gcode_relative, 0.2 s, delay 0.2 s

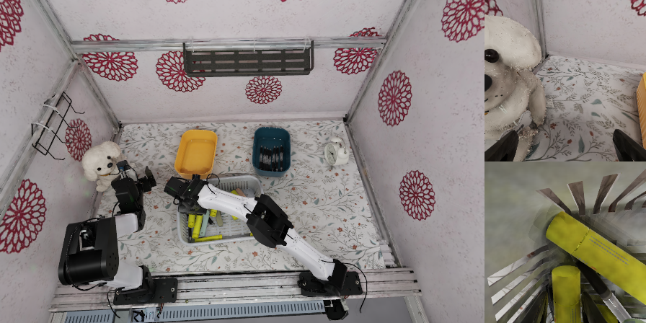R 287 175 27, 22 20 -95, -5 -97 -22, 32. L 395 383 130, 91 27 -30, 29 -96 1, 92. Camera -113 1 951, 55 -3 -83, -4 -100 1

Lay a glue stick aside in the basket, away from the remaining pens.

T1 G91 G1 X0.2 Y-0.2 Z0.1 A0.0 B0.1 C-0.1 S12.6
